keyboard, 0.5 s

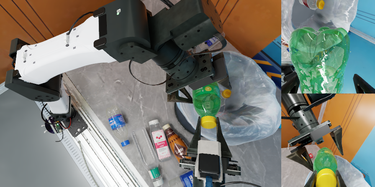R 137 368 51, 9 -4 99, 94 -34 -10, 30. L 151 391 124, 69 65 -31, 71 -68 16, 88. Camera 747, 0 96 30, 100 0 0

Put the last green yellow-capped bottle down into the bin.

R> d2 w1 x6 L> a38 r32 w20 i1 e1 l1 x1
